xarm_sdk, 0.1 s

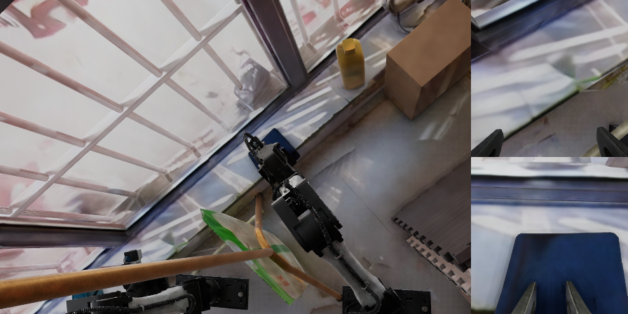R 393 103 24, 44 46 -77, 71 -71 -1, 30. L 42 445 74, 53 5 -85, 19 -98 6, 93. Camera 154 -202 1429, 16 28 -95, 4 -96 -28
right.set_servo_cartesian([393.1, 103.2, 23.9, -178.9, -39.6, 44.2])
right.set_gripper_position(272)
left.set_servo_cartesian([41.6, 445.1, 73.7, 176.2, -31.8, 12.8])
left.set_gripper_position(844)

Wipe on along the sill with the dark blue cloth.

right.set_servo_cartesian([392.0, 96.2, -9.6, -179.5, -36.3, 42.3])
right.set_gripper_position(267)
left.set_servo_cartesian([100.4, 418.2, 71.7, 179.6, -26.8, -5.4])
left.set_gripper_position(806)
